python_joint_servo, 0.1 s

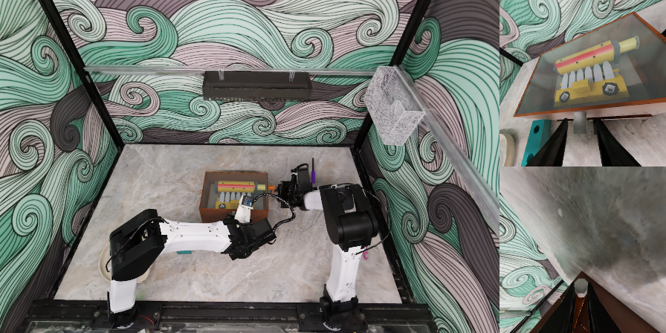R joints 11 111 54 9 -18 100, 439 -169 36, 58 42 -70, -77 1 -63, 15. L joints -66 112 73 -35 -58 -44, 282 -4 112, 83 19 -52, -3 -92 -38, 41. Camera -172 -52 900, 66 0 -75, 0 -100 1
right.servo_j([0.195, 1.935, 0.951, 0.151, -0.308, 1.741])
right.gripper.move(0.015)
left.servo_j([-1.158, 1.953, 1.282, -0.609, -1.005, -0.759])
left.gripper.move(0.041)

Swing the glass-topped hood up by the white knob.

right.servo_j([0.210, 1.897, 0.886, 0.195, -0.276, 1.764])
right.gripper.move(0.000)
left.gripper.move(0.040)
